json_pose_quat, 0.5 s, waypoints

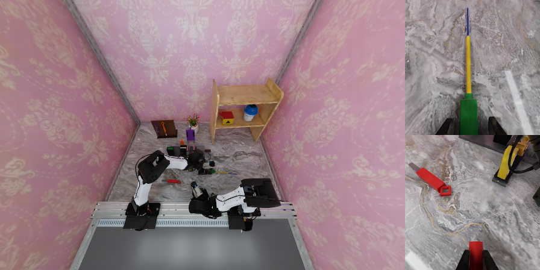R 102 -5 55, 67 46 -58, 57 -82 0, 13. L 244 -118 20, -9 -78 -62, -99 11 1, 37. Camera -111 -54 898, 62 0 -79, 0 -100 0
{"right": {"position": [0.102, -0.005, 0.055], "rotation": [0.136, -0.849, -0.263, -0.438], "gripper": 0.013}, "left": {"position": [0.244, -0.118, 0.020], "rotation": [0.328, 0.601, -0.669, 0.289], "gripper": 0.037}}

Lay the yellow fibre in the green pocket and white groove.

{"right": {"rotation": [0.136, -0.849, -0.262, -0.438], "gripper": 0.009}, "left": {"position": [0.245, -0.120, 0.022], "rotation": [0.328, 0.600, -0.669, 0.291], "gripper": 0.009}}
